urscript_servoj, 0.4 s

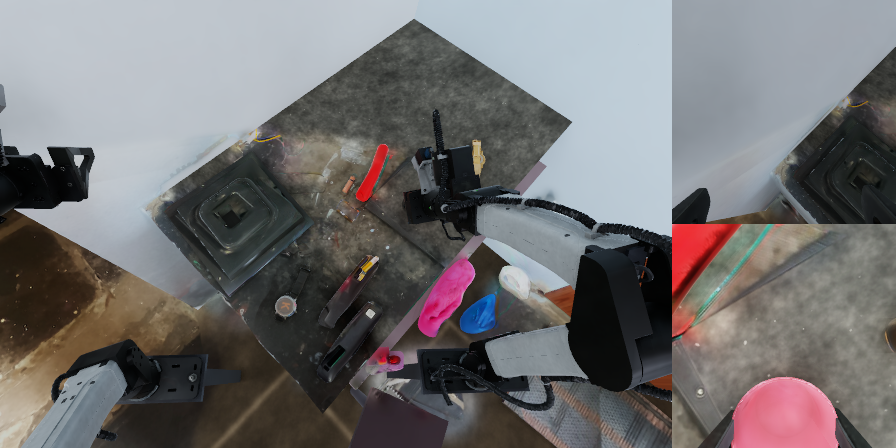R joints 13 90 45 -15 0 0, 348 -232 44, 48 11 -87, 22 -98 0, 55. L joints 19 52 65 -47 16 11, 279 356 311, 84 0 -54, -1 -100 -1, 94. Camera 1 -2 704, 41 -6 -91, -3 -100 6
servoj([0.2244, 1.5708, 0.7873, -0.2675, 0.0075, 0.0033]) # right
rq_move(107) # right
servoj([0.3241, 0.9070, 1.1374, -0.8195, 0.2724, 0.1877]) # left
rq_move(0) # left

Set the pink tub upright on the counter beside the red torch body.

servoj([0.2201, 1.5837, 0.7513, -0.2288, -0.0063, -0.0051]) # right
rq_move(119) # right
